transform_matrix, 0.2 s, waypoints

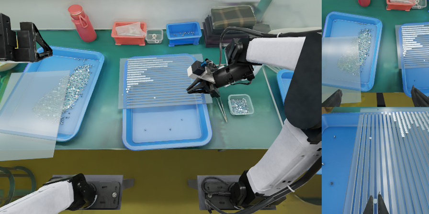R 335 -103 56, -6 80 -59, 100 7 -1, 5. L 276 275 311, 49 0 -87, 1 -100 1, 92. Camera 50 1 552, 40 0 -91, 0 -100 0
right matrix: -0.031 0.998 -0.061 0.335 0.592 0.068 0.803 -0.103 0.806 -0.011 -0.592 0.056; gripper: 0.005
left matrix: 0.871 0.010 0.491 0.276 0.014 -1.000 -0.003 0.275 0.491 0.009 -0.871 0.311; gripper: 0.092

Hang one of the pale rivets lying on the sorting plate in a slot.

right matrix: -0.033 0.997 -0.065 0.335 0.593 0.072 0.802 -0.103 0.804 -0.012 -0.594 0.052; gripper: 0.001
left matrix: 0.871 0.010 0.491 0.276 0.013 -1.000 -0.003 0.275 0.491 0.009 -0.871 0.312
